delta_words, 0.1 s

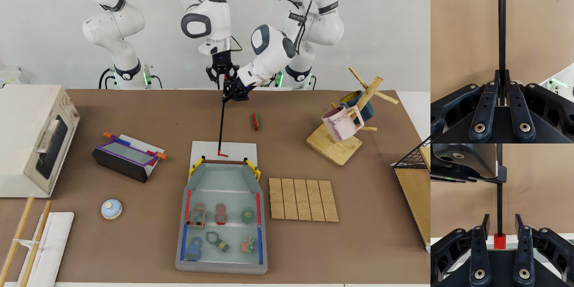R 48 818 878, 11 96 -25, -99 13 9, 40. L 51 825 809, -58 81 10, -80 -59 8, 8. Camera 886, 1 82 58, 100 -1 0

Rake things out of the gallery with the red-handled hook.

R right 4 down 14 away 1 tipaway 1 tipright 1 close 1 L right 0 tipaway 0 close 8
